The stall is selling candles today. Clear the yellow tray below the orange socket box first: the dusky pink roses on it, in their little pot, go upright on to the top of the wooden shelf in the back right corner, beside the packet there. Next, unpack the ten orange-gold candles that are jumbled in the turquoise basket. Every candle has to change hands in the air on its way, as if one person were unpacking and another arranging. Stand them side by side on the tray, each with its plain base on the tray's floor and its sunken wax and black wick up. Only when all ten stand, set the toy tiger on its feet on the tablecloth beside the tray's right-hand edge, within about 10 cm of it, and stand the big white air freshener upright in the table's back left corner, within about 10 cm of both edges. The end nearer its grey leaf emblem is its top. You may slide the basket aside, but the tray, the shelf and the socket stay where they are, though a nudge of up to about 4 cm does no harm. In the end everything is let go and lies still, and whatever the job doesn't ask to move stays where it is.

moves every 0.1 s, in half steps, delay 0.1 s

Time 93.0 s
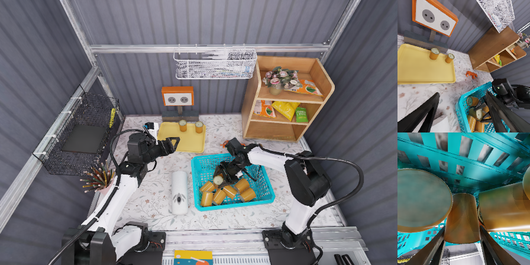C551 R519705339438575477534500406053 L469659368555535575577443470078

R515502506501500494460 L490518477521522540500
R514488505499500496460 L490516477521524540500
R511472501499500496460 L490516477521524540500
R511446504 L493518478522524538500
R506422505 L494518476522524538500
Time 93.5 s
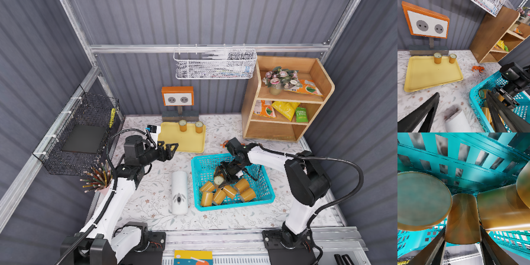C551 R520705338440577476535498406052 L467660364556537574582466454078

R497396512505500506490 L494516476520524535500
R488376517509498511490 L494514479517522532500
R487374515510498513490 L495514484515520529500
R475378520511496514490 L497514482515518526500
R464386523512494516490 L497514482514518525500
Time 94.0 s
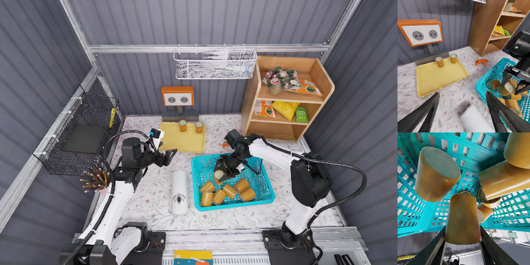C551 R519693341442578477535498406052 L465661361558539572580489441078

R460392526513492517490 L495514481513518523500
R446406529513490520490 L497514482514518525500
R439422529512486521490 L498516481514518525500
R436434529512486521490 L498516481513518523500
R428432531514484525490 L495514481513518523500
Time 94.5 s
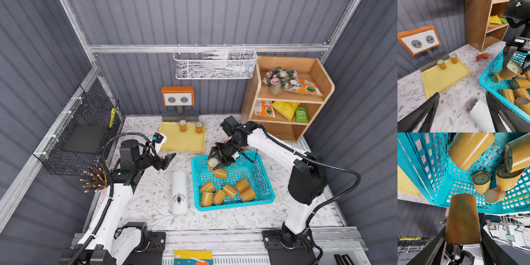C551 R511679349438576482538509408052 L465662359559540570575507434078

R423428532518482529490 L495514481513518523500
R419426533517482532490 L498516481513518523500
R413436532519480534490 L500516480513518523500
R408444531521480534490 L500516480513520523500
R409448530523480536490 L498516481512518521500
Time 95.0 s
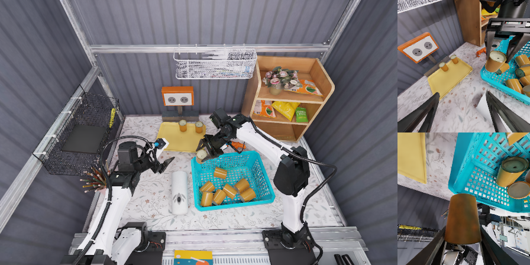C551 R498674357433572483544520412052 L464663356559541569566525429078

R412450527523480536490 L498516481513520520500
R421446526523482536490 L501518482513520520500
R430444524523484536490 L502518483512518519500
R448444515519486531490 L505516486507514515500
R456444512518486529490 L509518495503510510500
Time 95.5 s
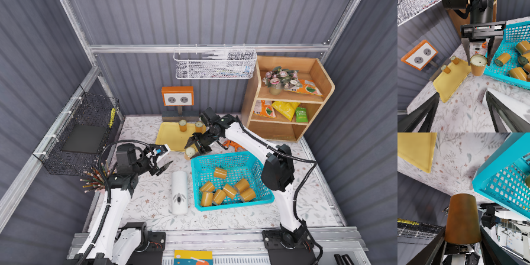C551 R486675361428568482548529417052 L463664354561541568556539427078

R460442511516488528490 L515520503501508507500
R462442509516488528490 L516522508501506504500
R463444508515488526490 L515524513501506504500
R468444505514490525490 L508518514
R472444504513490523490 L508514517
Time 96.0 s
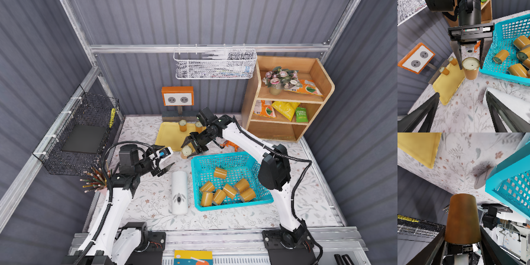C551 R482675362426565482549534420052 L465666354562543566550544425078

R477444503512492521490 L511512517
R480444503512492521490 L513514517
R480444503512492521490 L509514515
R480446503512492521490 L504512512
R480446503512492521490 L499510508
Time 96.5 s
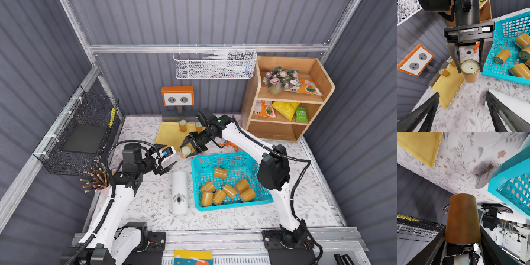C551 R481675363426565483549535420052 L467667356563542566548546425078

R480446503512492521490 L499510506
R480446503512492521490 L501510504
R481446502512492521490 L501510504
R483450501509494518490 L501510504
R486452501509494515490 L501510504
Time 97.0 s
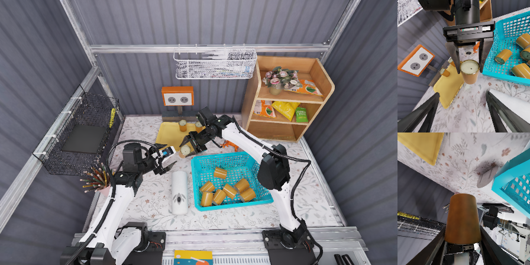C551 R480674363424563483549537421052 L467667356562542566548546425078

R487454500509494515490 L501510504
R487454500508494514490 L501510504
R487458500508494514490 L500506503
R487458500508494514490
R489462499507494512490
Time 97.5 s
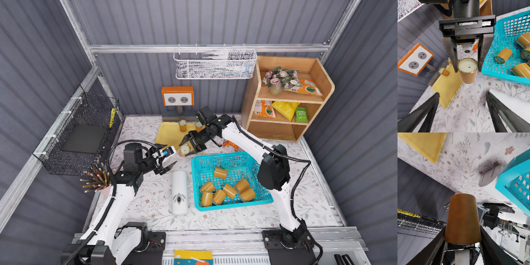C551 R480673363424562483549539422052 L467668357562543566548545425078

R490464497505494514490
R490464497505494514490
R490466497504496512490
R490466497506496511490
R492466499506496511490
R492466499506496511490
R492466499506496511490
R492466499506496511490
R492466499506496511490
R492468499506496511490
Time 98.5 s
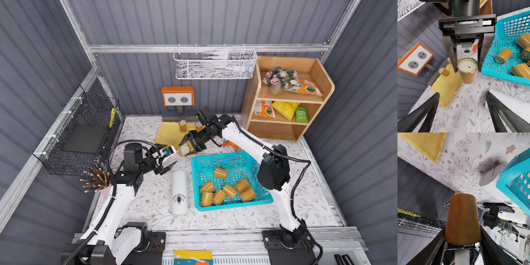C551 R479672363423562483549539422052 L467668357562543566549545425078

R492472499506496511490
R494478499505498509490
R497480500505498506490
R497482500504498505490
R499484498
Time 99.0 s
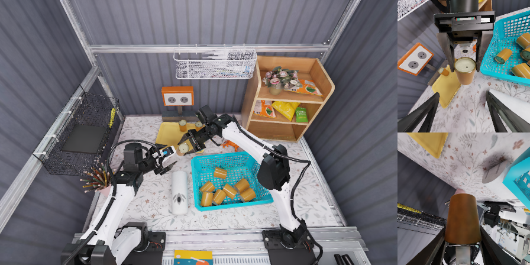C551 R478670363421559483548541423052 L467668357562543566549545425078

R499484498
R500488497
R500488497
R500488497
R500488497 L505504504
R500488497 L508510507502502496500
R500488497 L514522515504504492500
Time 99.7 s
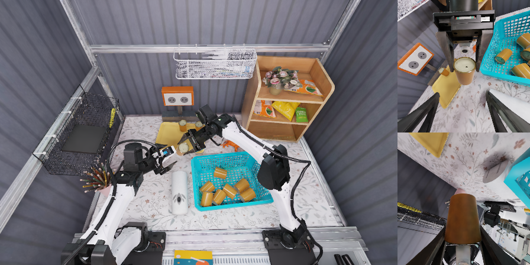C551 R478670363421559483548542423052 L467668357562543566549545425078

R500488497 L519532521504506489500
R500488497 L531532527505508486500
R500490497 L537520532507508487500
R502490499 L535504526510506490500
R500490500 L531496524509504493500
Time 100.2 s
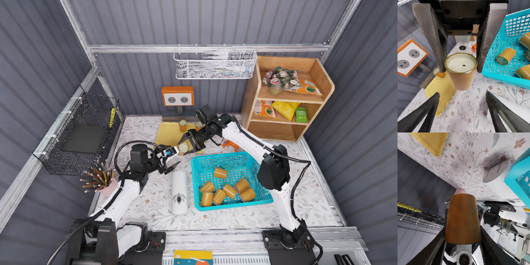C551 R478669363421559482549542423052 L471677362565541564549541423078

R500490500 L526494520509502495500
R500490500 L522500521506500498500
R500490500 L516502518
R500490500 L512498516
R500490500 L512496516
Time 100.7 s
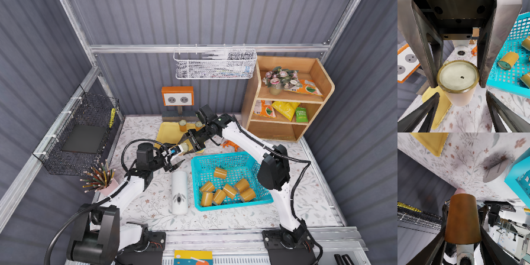C551 R478669363421559482549542424052 L476678365568538563549542423078

R502492499 L512496516
R502494499 L512498519
R502494499 L511494517
R502494499 L507488515
R502494499 L504484512506498498500
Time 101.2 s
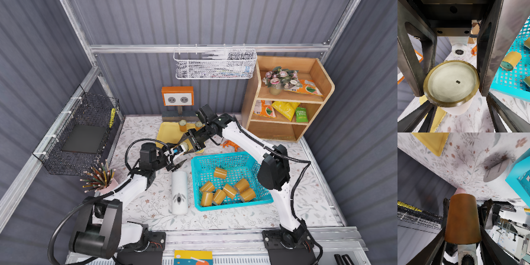C551 R478669363421559483548543424052 L478680366567538563549541423078

R502494499 L503482510506498498500
R502494499 L503484510
R502494499 L503486508
R502494499 L503488508
R502494499 L503488508
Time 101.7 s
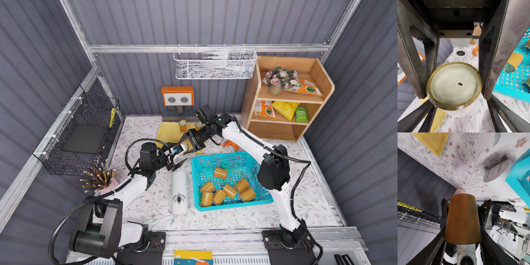C551 R478669363421559483548543424052 L478680367567537564550542424078

R502494499 L503488508
R502496499 L503488508
R502496499 L503488508
R502496499 L503488508
R502496499 L502488506
R502496499 L502488506
R502496499 L502494503
R502496499 L501496502
R502496499 L501496502
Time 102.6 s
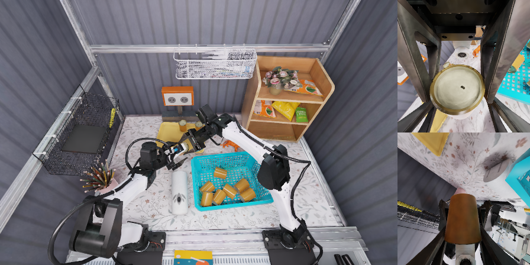C551 R478669363421559483548543424052 L478679368567536565550542424078

R502496499 L500496503
R502496499 L501496502
R502496499 L501496502
R502496499 L498496501
L498496501
L500496503
L501496502
R500504500 L500496500
R500504500 L498496501
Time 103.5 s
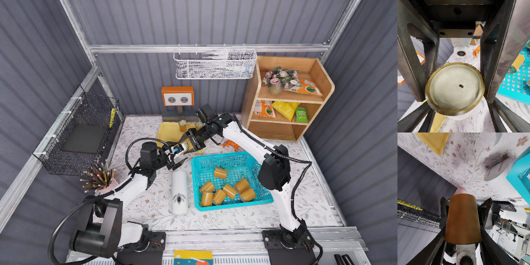C551 R478668363420558483548544424052 L478679368567536565550543424078

R500506500 L500494503503502500500
R500504500 L500494503
R500504500 L500494503
R500506500 L501494502
R500504500 L501494502
R500504500 L501494502
R500506500 L500496500
R500506500
R500506500
R500504500
R500504500
R500504500
R500504500
R500504500
R500504500
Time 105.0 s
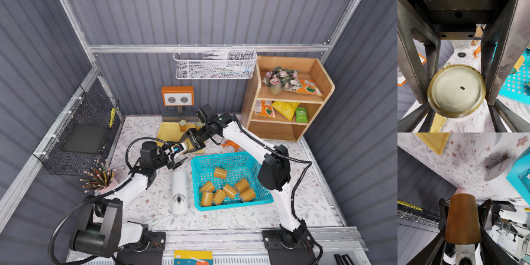C551 R478668363420558483548544424052 L479678368568536564549543424078

R500504500
R500504500
R500504500
R500504500
R500504500
R500504500
R500504500
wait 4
L500500500501498502460
L500500500501498502460
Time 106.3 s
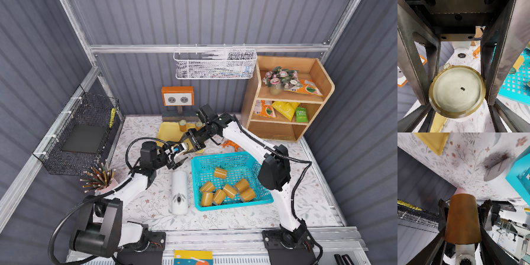C551 R478668363421558483548543424052 L479678368568536564549543424069

L498500501501498502460
L500500500500500500460
L500500500498500501460
L500500500498500501460
hold
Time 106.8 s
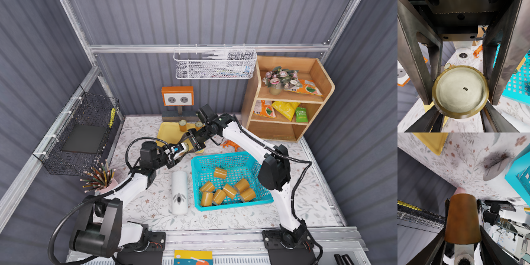C551 R478668363421558482548543424052 L478678368567536565549544425049

hold
hold
hold
R498502501502500499522
R498502501502500499522
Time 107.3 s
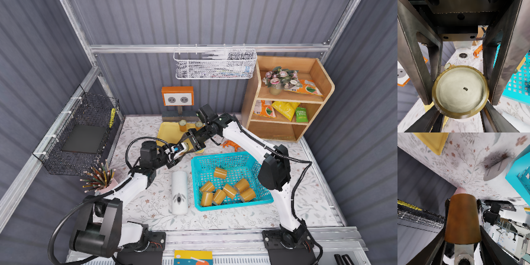C551 R478668363420558482548543424052 L478678368567536565549544425049

R498502501502500499519
hold
R502504499 L501496502
R503504498 L500494503
R503504498 L501494502
R504504499 L501494502
R517496502 L500494503
R529486505 L500494503
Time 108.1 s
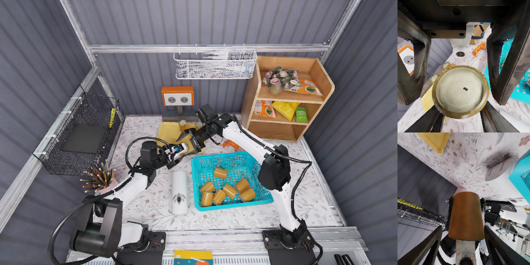C551 R478668363420557483548545425072 L478679368567537564549543424049

R553472510500500497500 L489490493
R573454512503498498500 L478482484
R580456511519492498500 L480480513499492493490
R576464507532486498500 L486480547496486485490
R558480493534482499486 L498494575491480479490
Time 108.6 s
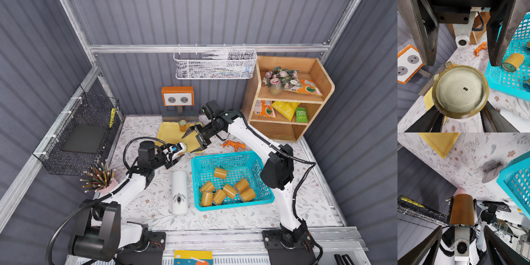C551 R486663366421559485550549428072 L476677368566537565550542425049

R545502490532480495486 L500500594492476476490
R538520493529482492493 L498498595493474475490
R537528499528484491500 L499494597496472472490
R538526501530486489500 L499492600498472471490
R539518505531486491500 L500496598499472470490
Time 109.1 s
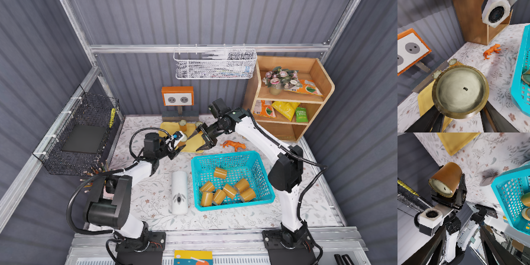C551 R492662363422561486558562447059 L477681384562537569564528428049

R541512507534486494500 L504504596499474470490
R541512507534486494500 L505508595501474469490
R541514507532486493500 L504508590501474469490
R539514508534486491500 L506516586502474470490
R539516508534484491500 L507522581504476469490
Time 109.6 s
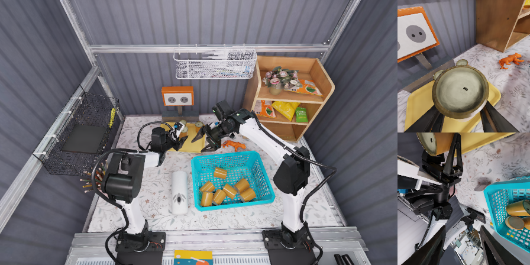C551 R496663362424564489564569466059 L478688402557533576576513437049

R541518507534486491500 L509526577505478471490
R542518505534484491500 L509536567504482476490
R545520506537482492500 L511538560508484481490
R539516508532484493500 L511526547509488485490
R542520505535482490500 L513526540511492489490
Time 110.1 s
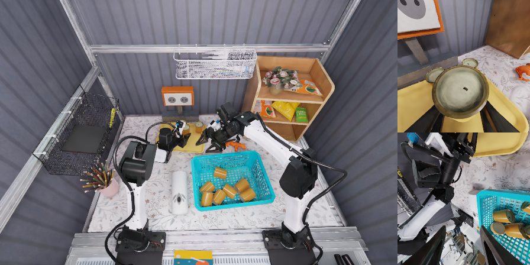C551 R502665361427568493568573489059 L481701414553530579583501444049

R544522504540478489500 L513524536511494491490
R550524499543476487500 L510520533512494493490
R552524502545474486500 L508518527511494494490
R554524501545472486500 L503504518509496495490
R554528501545472486500 L500492513510496497490
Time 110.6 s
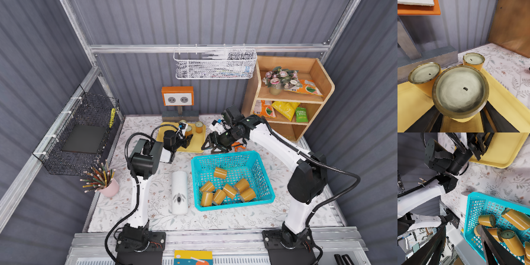C551 R508668359430571498570569517059 L483710419553528580584499445049

R554532498543470484500 L499482508510496497490
R553532497543470484500 L498484507510496497490
R552530498543468484500 L498486507509496495490
R553532497542468482500 L498486507509496495490
R553532497542468482500 L498488507508496497490
